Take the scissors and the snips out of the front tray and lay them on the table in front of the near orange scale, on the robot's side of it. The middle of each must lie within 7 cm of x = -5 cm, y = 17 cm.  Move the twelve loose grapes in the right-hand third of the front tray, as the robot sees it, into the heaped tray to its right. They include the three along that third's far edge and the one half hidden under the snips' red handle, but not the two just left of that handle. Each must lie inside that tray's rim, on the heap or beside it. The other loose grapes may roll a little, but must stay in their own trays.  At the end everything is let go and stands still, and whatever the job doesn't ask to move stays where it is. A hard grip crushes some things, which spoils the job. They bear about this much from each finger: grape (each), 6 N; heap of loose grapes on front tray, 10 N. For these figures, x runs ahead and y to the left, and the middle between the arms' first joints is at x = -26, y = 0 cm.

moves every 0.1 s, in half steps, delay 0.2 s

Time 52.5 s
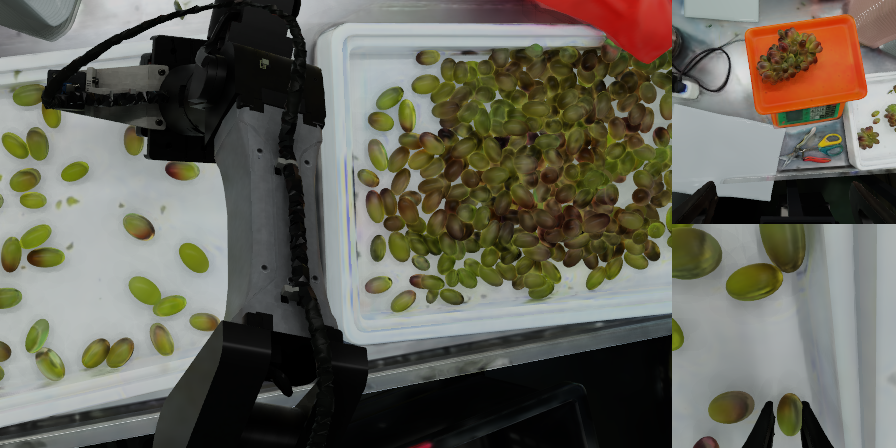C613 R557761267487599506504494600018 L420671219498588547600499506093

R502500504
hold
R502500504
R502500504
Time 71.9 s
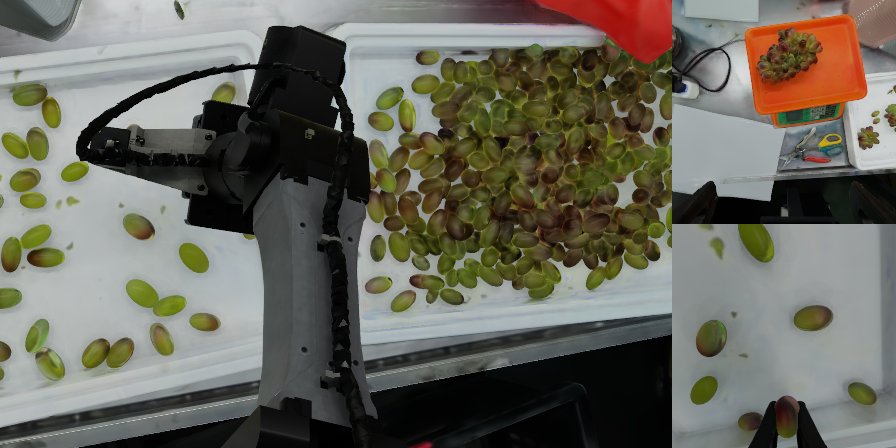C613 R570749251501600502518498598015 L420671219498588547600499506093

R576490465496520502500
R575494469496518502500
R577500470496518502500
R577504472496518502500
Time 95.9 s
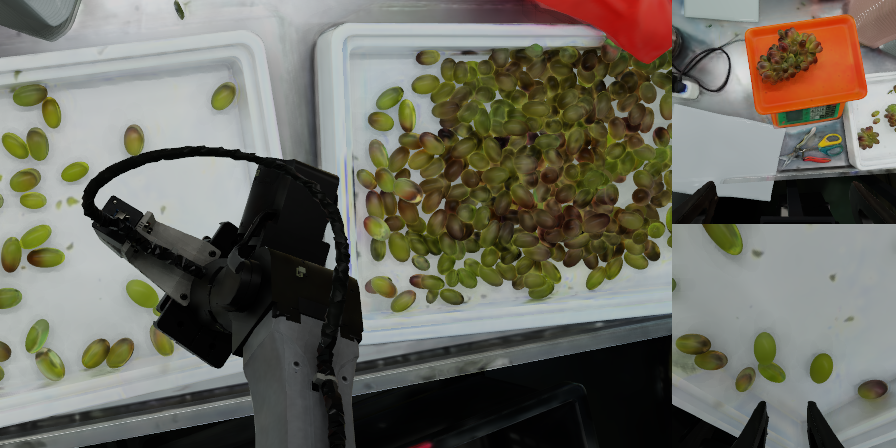C613 R563750225500600495559504581030 L420671219498588547600499506093

R480504507510504496500
R484502509510504496500
R486500507510504496500
R486500505510504496500
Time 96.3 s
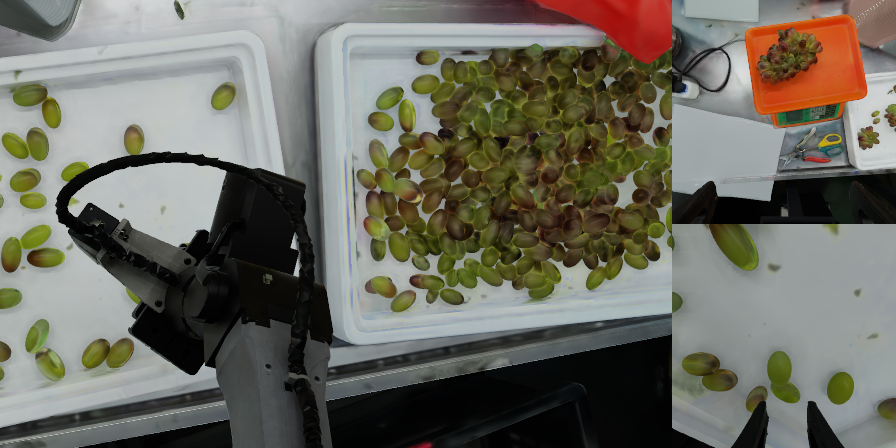C613 R559753224500600496559504581030 L420671219498588547600499506093

R486500505508504498500
R486500505508504498500
R490496508508504498500
R492494506508504498500
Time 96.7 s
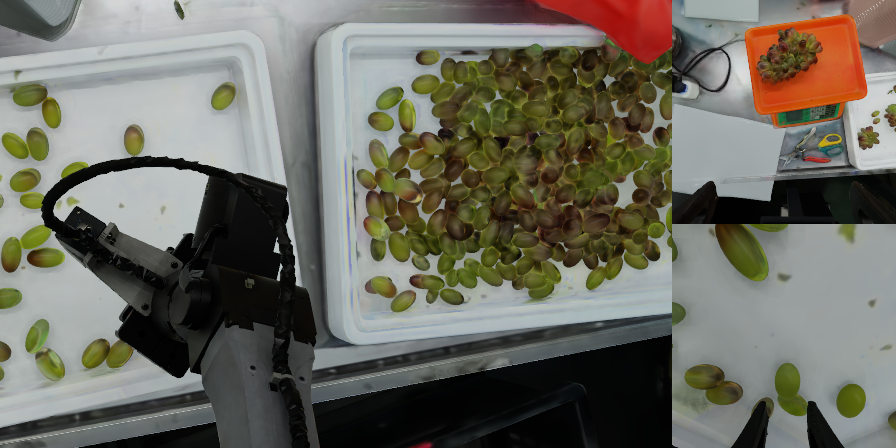C613 R557755224500600497559503581030 L420671219498588547600499506093

R494492506508504498500
R496490506506504498500
R496490506506504498500
R496490506506502498500
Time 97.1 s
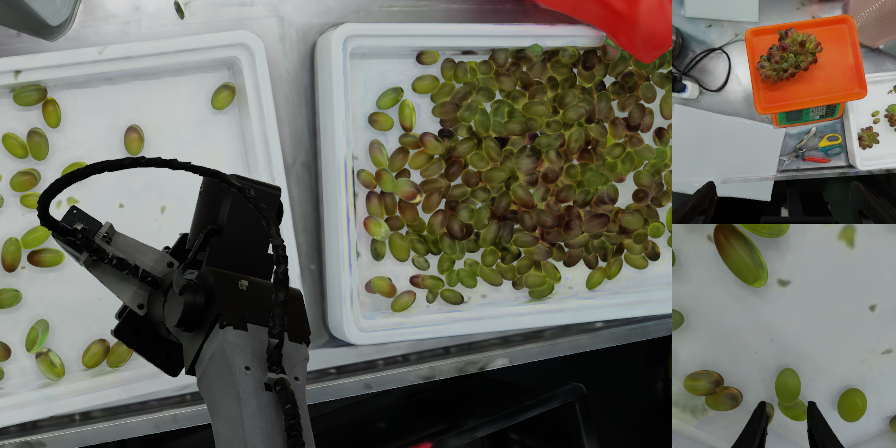C613 R557755223500600497560502580030 L420671219498588547600499506093

R496490506506502498500
R498490506
R500494504
hold
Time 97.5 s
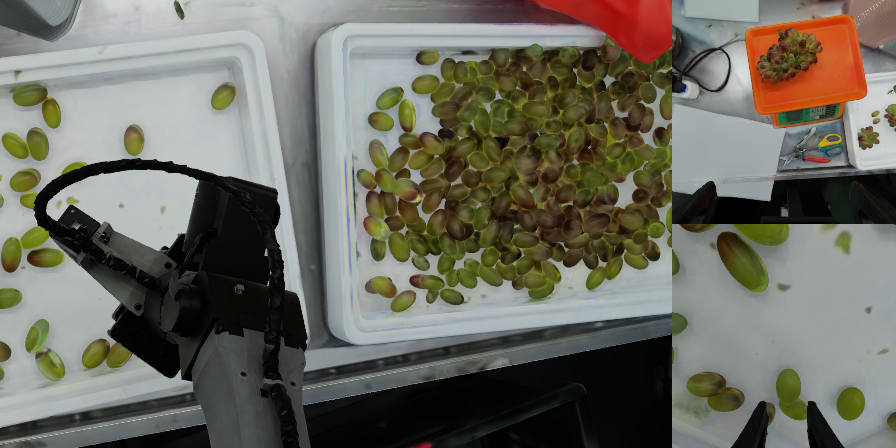C613 R556754224501600499560500580030 L420671219498588547600499506093

hold
hold
R500510498
R502516498
R502528498
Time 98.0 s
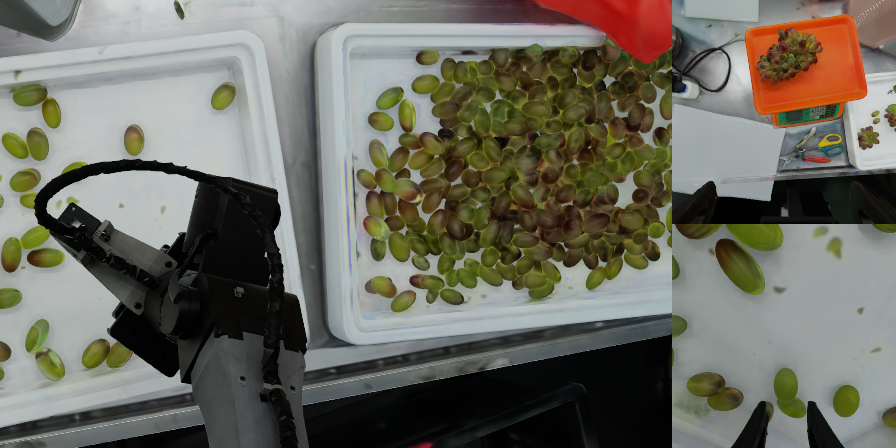C613 R556754224501600500561499579030 L420671219498588547600499506093

R502536500
R502540500
R500542496
R500532496496500502495
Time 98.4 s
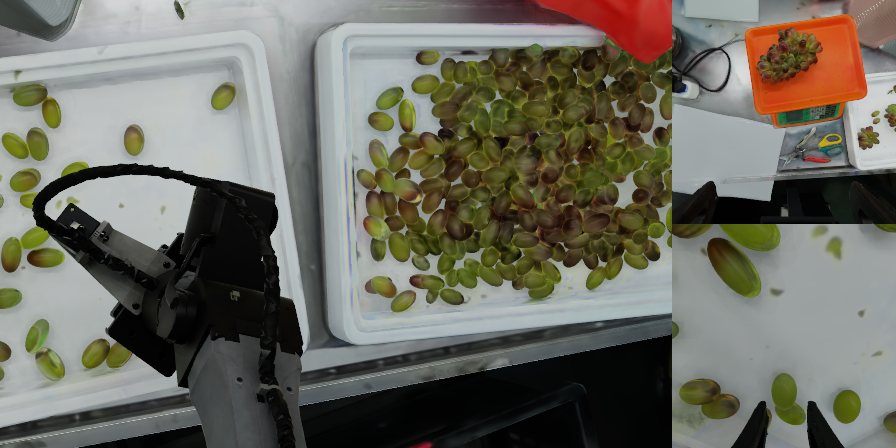C613 R556757225501600502561498579030 L420671219498588547600499506093

R500524496496500500495
R500518496496500500495
R500518494496500502495
R500518492494500502495
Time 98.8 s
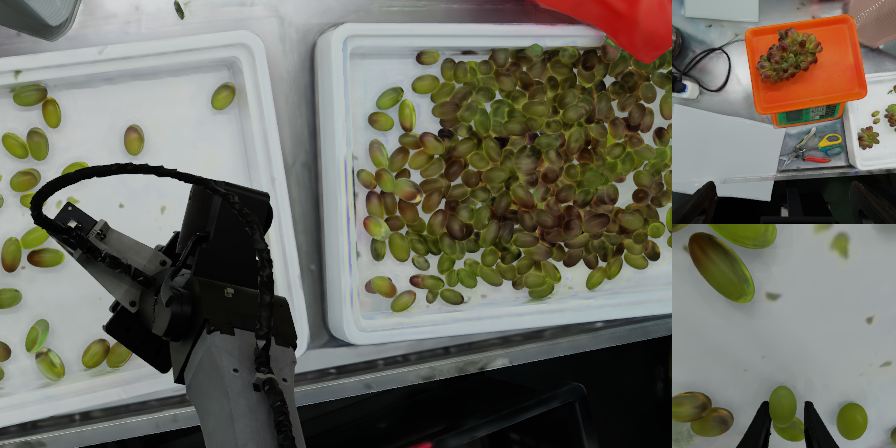C613 R557758225502600502561497579025 L420671219498588547600499506093

R498518492494500502495
R500514492494500502495
R500508496
hold
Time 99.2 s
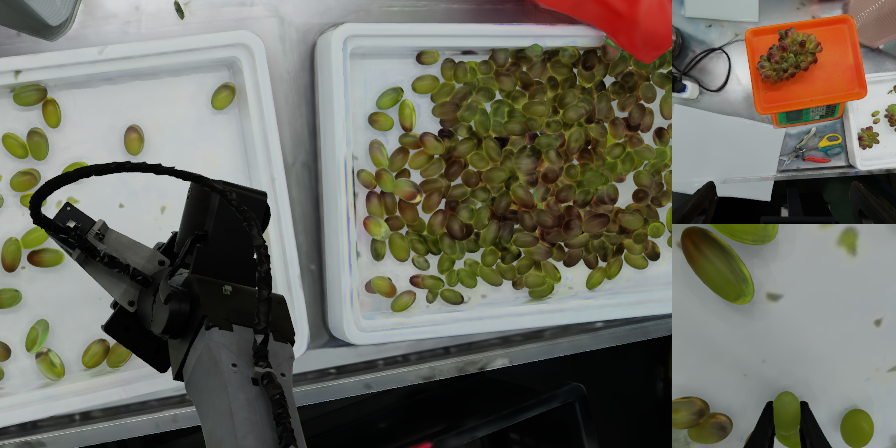C613 R556760224501600501561499579017 L420671219498588547600499506093

hold
hold
hold
R500492500
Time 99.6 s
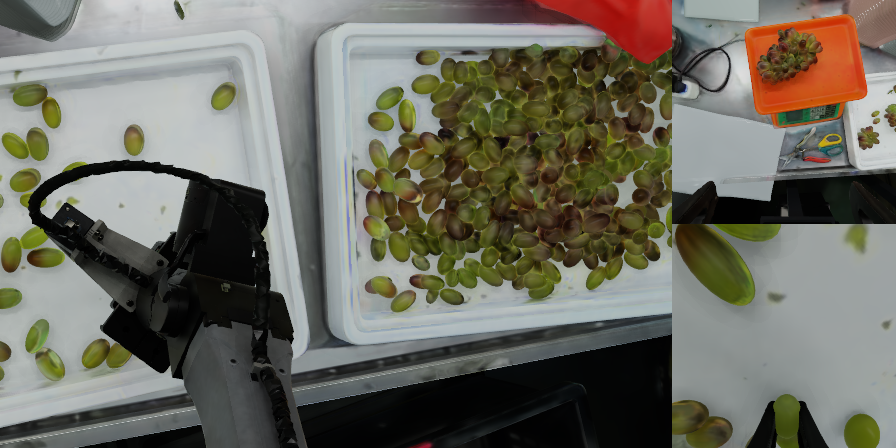C613 R556761224501600500561499579016 L420671219498588547600499506093

R500482500
R500470500
R500460500
R502462504
R502466508506500498500
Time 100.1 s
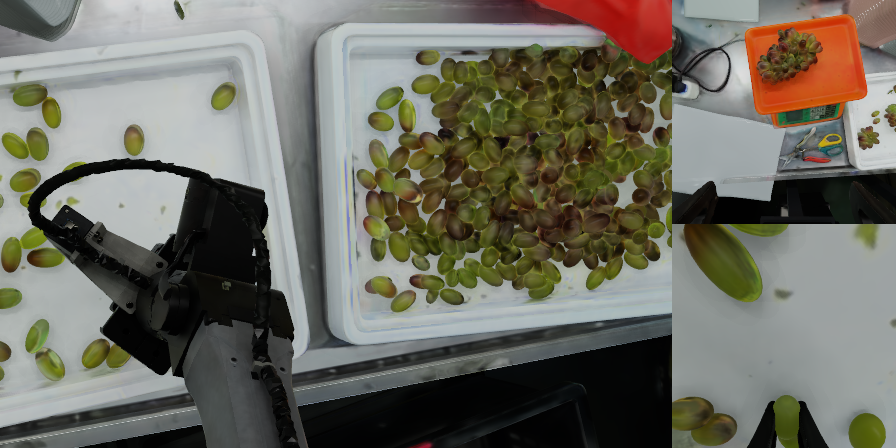C613 R556760223500600497561502579016 L420671219498588547600499506093

R503472512508500498500
R503474512508500498500
R503476512508500498500
R501476514508500498500
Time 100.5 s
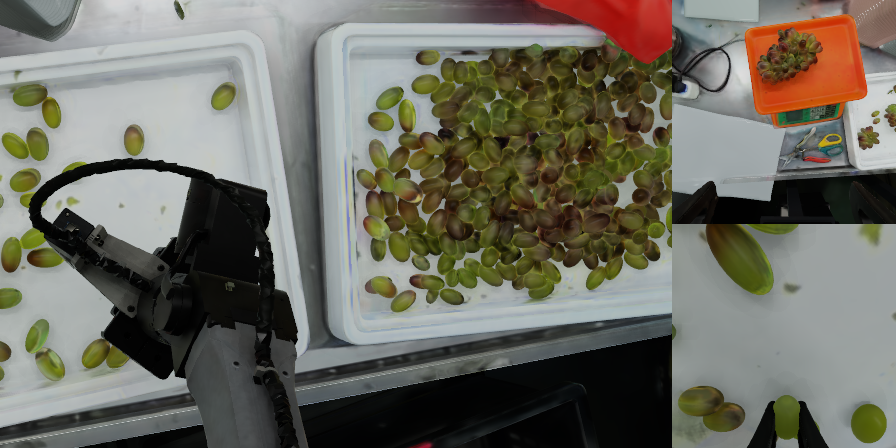C613 R556759222500600497561503579016 L420671219498588547600499506093

R501480512506500498500
R502488508
R502496504
hold
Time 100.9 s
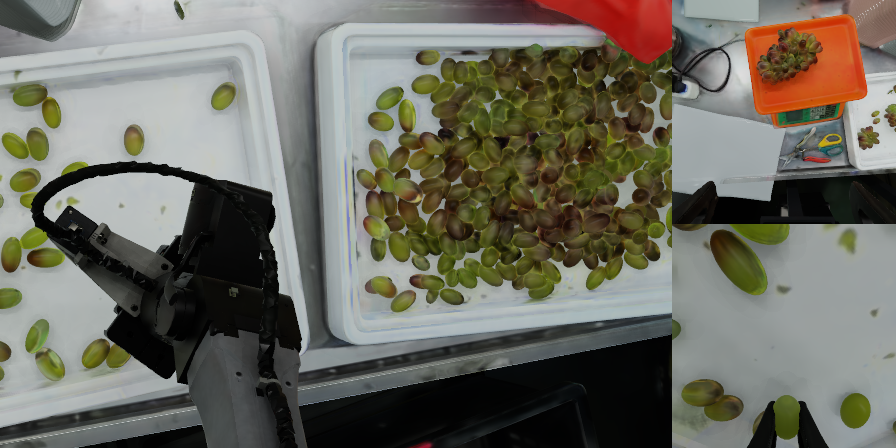C613 R556756224501600500561500579016 L420671219498588547600499506093

hold
R512482503
R524464503
R548456502
R564460499500502500500
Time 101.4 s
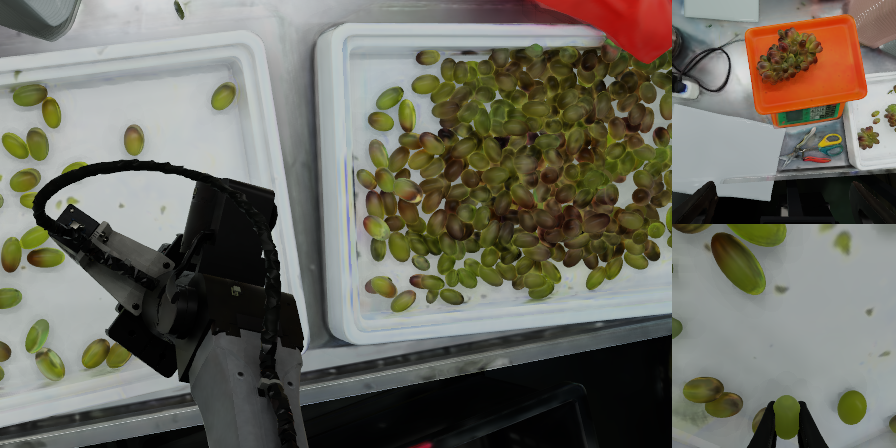C613 R557755224501600499561500579016 L420671219498588547600499506093

R574474491
R575484487
R575494487494496502500
R575502487494496502500
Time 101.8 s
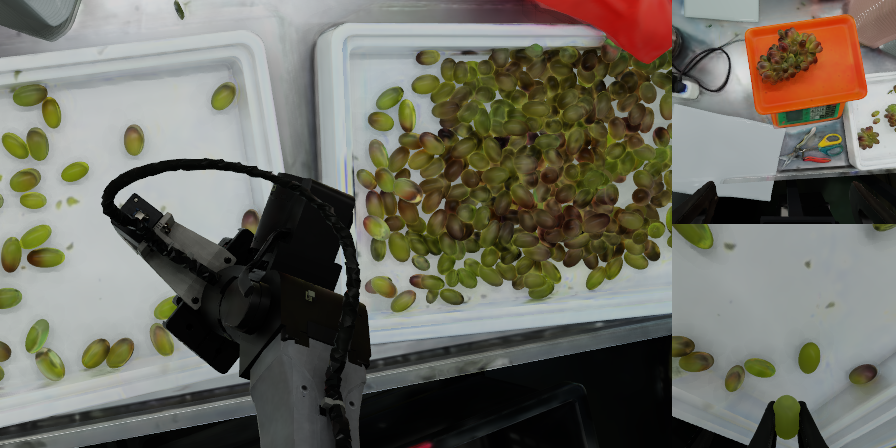C613 R570747226502600503565497576016 L420671219498588547600499506093

R573514487492496504500
R573518487492496506500
R575520489492494506500
R575520489492494504500
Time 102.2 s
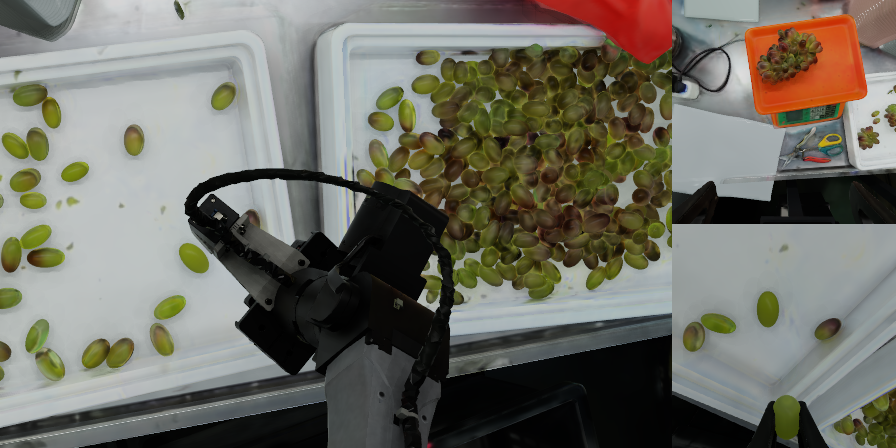C613 R584744226503600503567496575016 L420671219498588547600499506093

R573522489492496506500
R571524489492496506500
R573526489492496506500
R571528487494496506500
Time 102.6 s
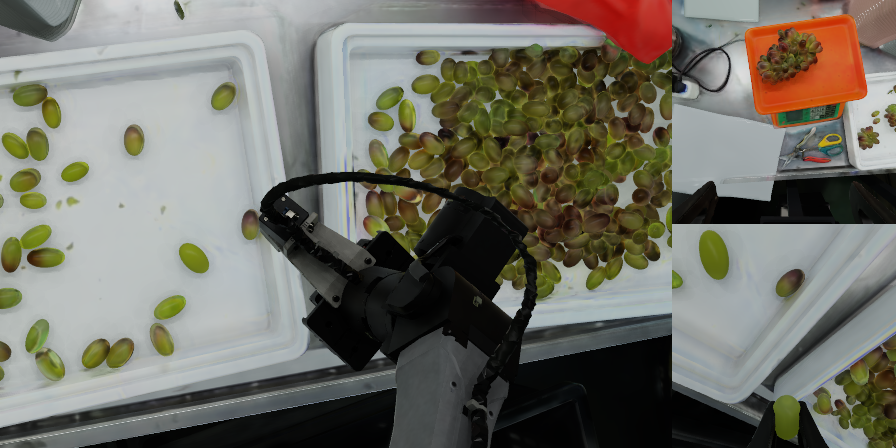C613 R596744226504600503567495574016 L420671219498588547600499506093

R571532487494496506500
R571536487494498508500
R568544491492498508500
R566548491492496508500
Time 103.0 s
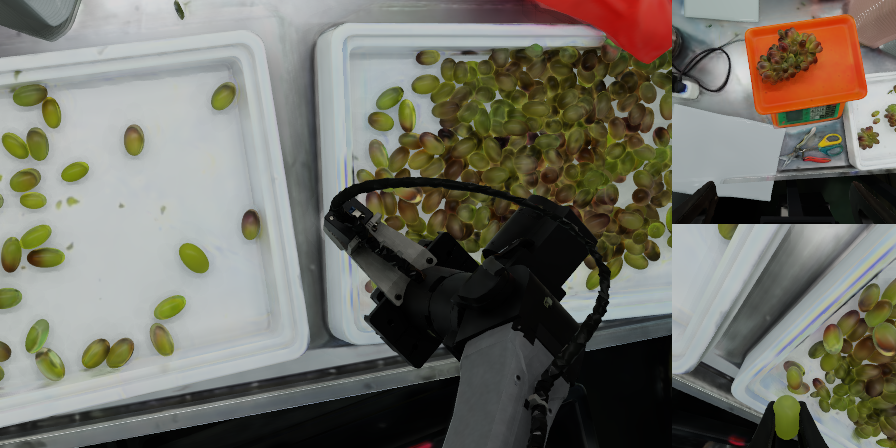C613 R612745225505600503569495573016 L420671219498588547600499506093

R547558488492496508500
R531564487494496508500
R509556486494496508514
R500544492494496508514
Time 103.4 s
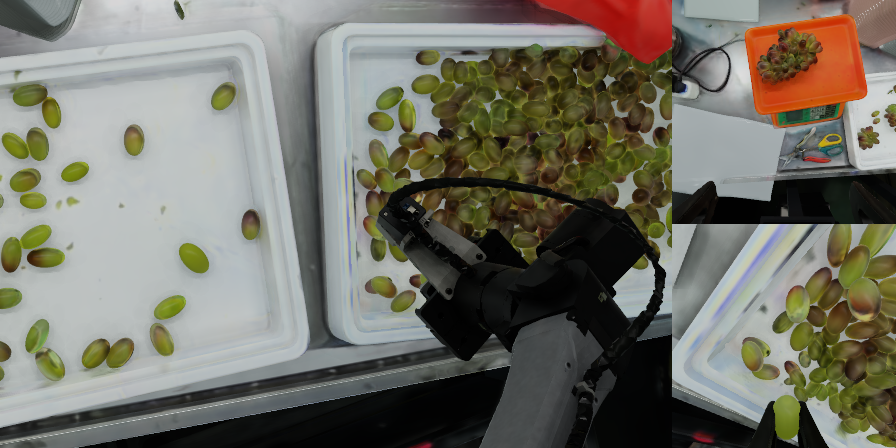C613 R623749225504600502569496572016 L420671219498588547600499506093

R500532498496496506508
R500528498498496504500
R494530496496496506500
R492532494496498506500
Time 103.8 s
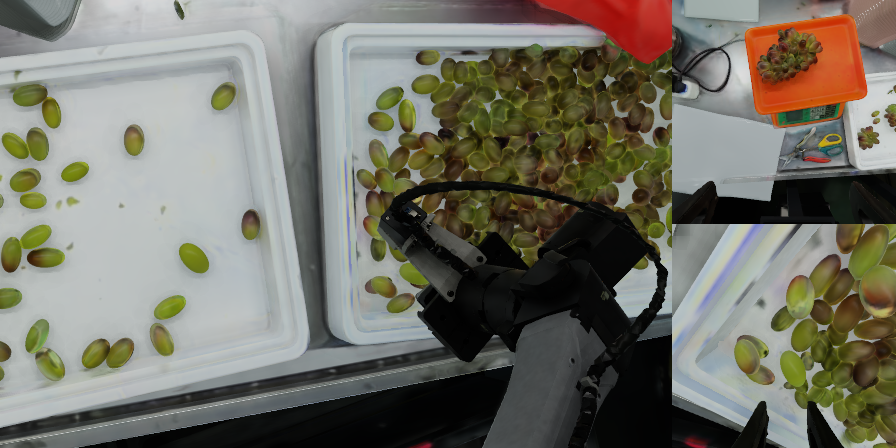C613 R624750225504600502569496573030 L420671219498588547600499506093

R488508493496498506500
R486474497
R470446503500502502500
R456426508
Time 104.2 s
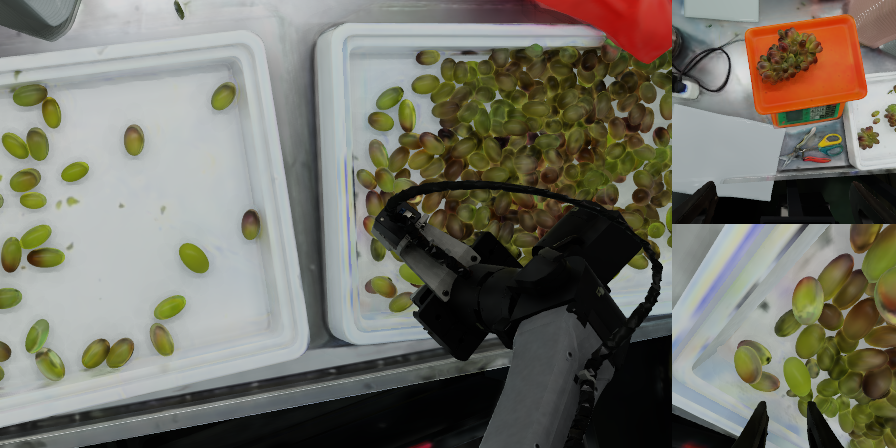C613 R622753224501600499568500573030 L420671219498588547600499506093

R435424513
R415428516504506498500
R403450516502506498500
R403468514502510500500
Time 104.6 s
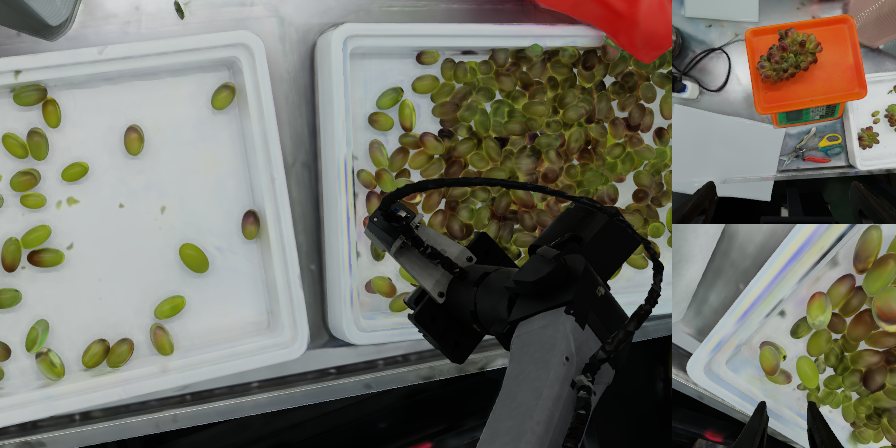C613 R615746225501600499567500574030 L420671219498588547600499506093

R407478514502510498500
R413480518504512496500
R417478522506512494500
R419478524508512492500
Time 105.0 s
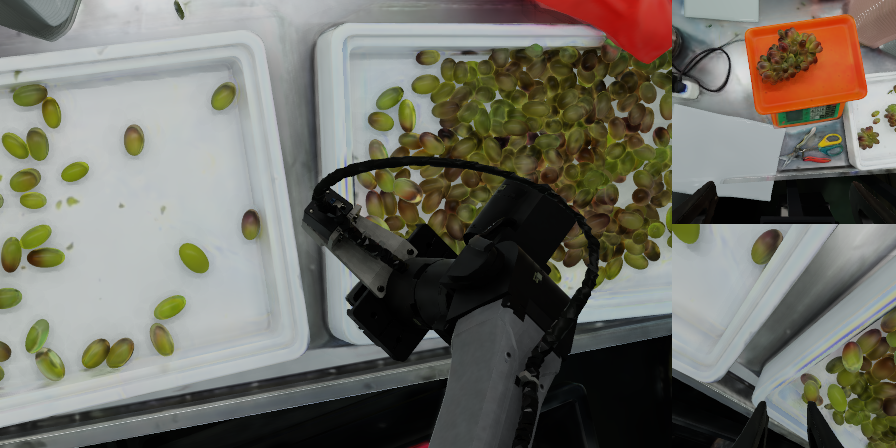C613 R599745226498600496568504573030 L420671219498588547600499506093

R419482522508512492500
R417486522508512494500
R419494522508514494500
R427500523510514494500
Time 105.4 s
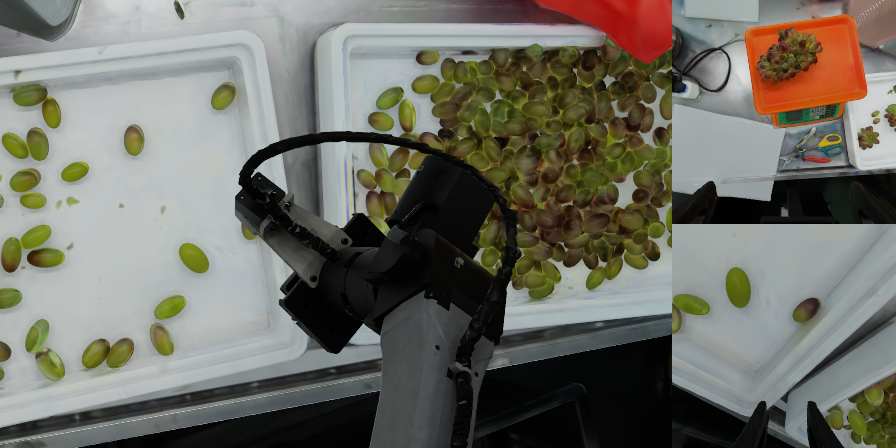C613 R585745228499600496569504572030 L420671219498588547600499506093

R449496518510512494500
R465504516510512494500
R477508517510510494500
R477512515510508494500
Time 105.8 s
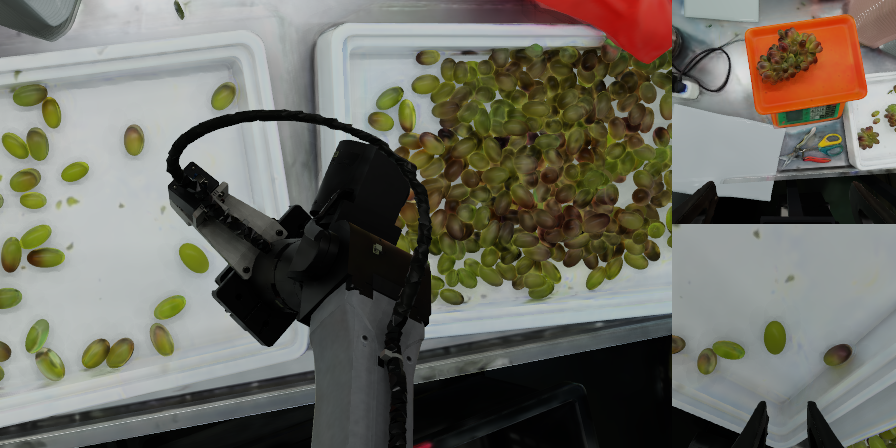C613 R575748229499600495571504571030 L420671219498588547600499506093

R477512515510506496500
R481512515508506496500
R485510513508506496500
R485510511506506496500
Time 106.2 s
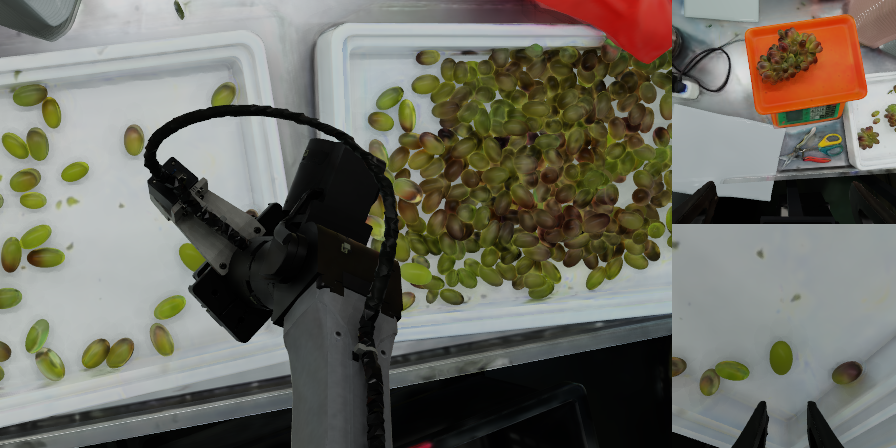C613 R572751230500600497572502570030 L420671219498588547600499506093

R484512507504504498500
R484514505
R484516505
R486514501
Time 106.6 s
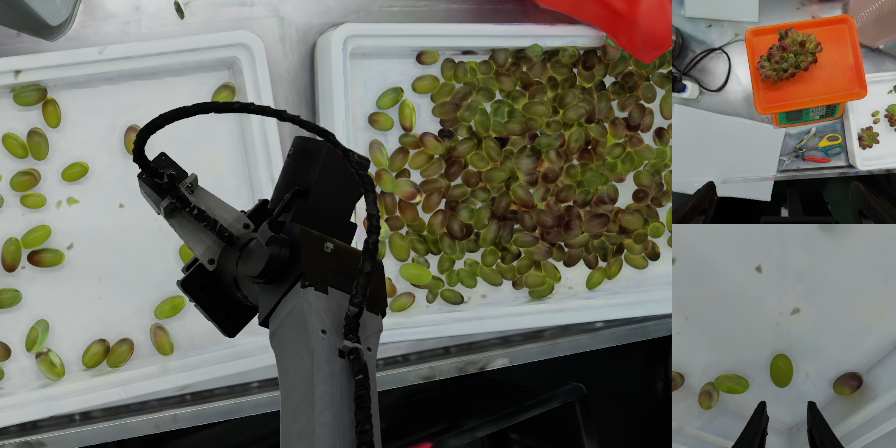C613 R570752232501600499572500569030 L420671219498588547600499506093

R490510502
R492508502
R494506500
R494506500
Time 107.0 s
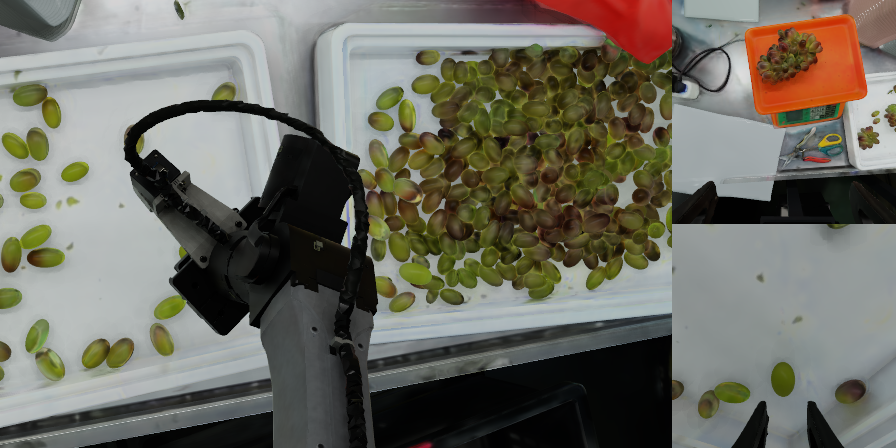C613 R569753232501600499573500569030 L420671219498588547600499506093

R492506500
R494504500
R496502500
hold
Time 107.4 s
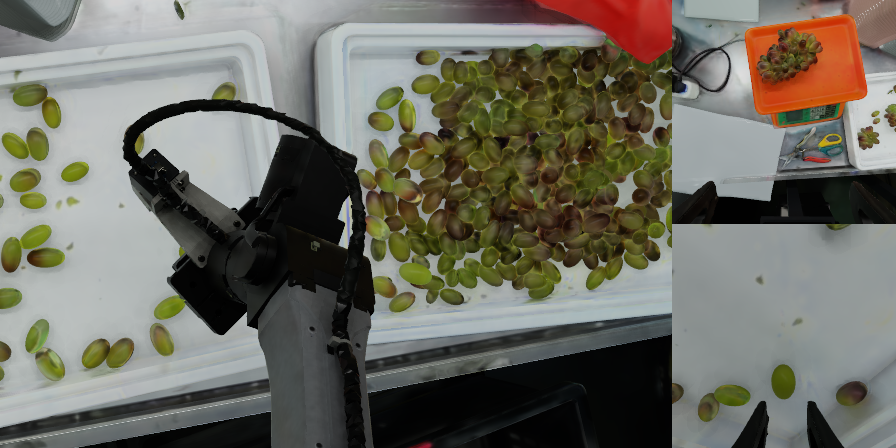C613 R568754232501600500573500568030 L420671219498588547600499506093

hold
hold
R500508498
R500516498
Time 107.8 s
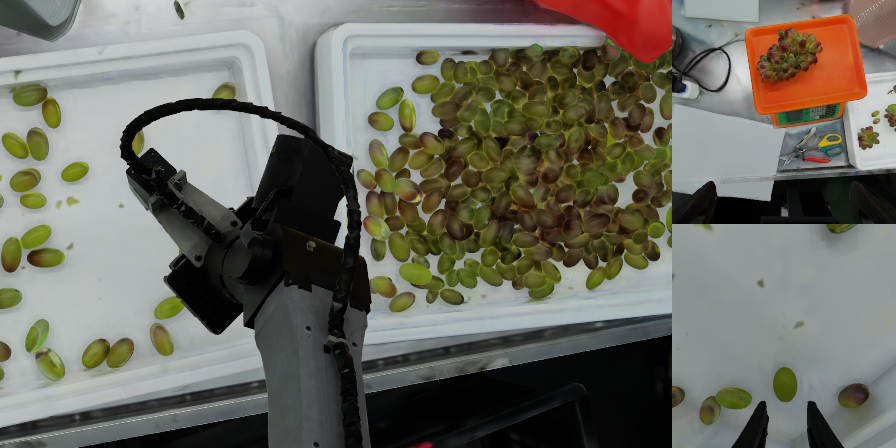C613 R568754232501600500573499568030 L420671219498588547600499506093

R500526500
R500534500
R500532502
R502528504
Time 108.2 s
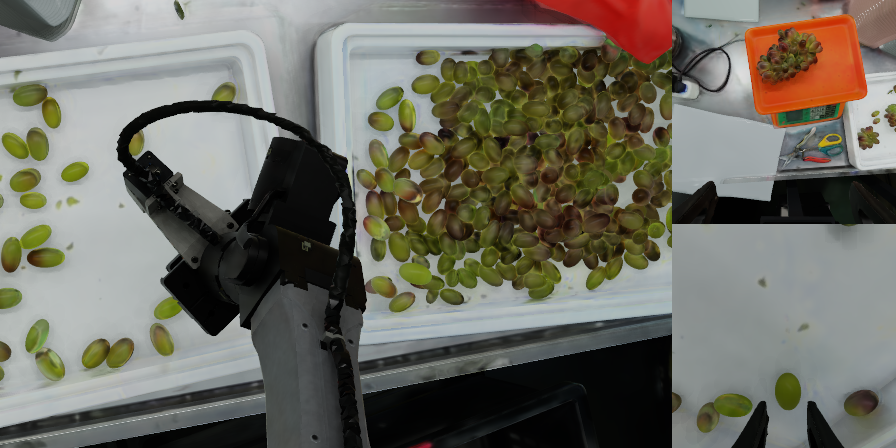C613 R568757231501600499573500568030 L420671219498588547600499506093

R502514508502500498495
R504506508504500498495
R502500506502500498495
R502500504502500500495
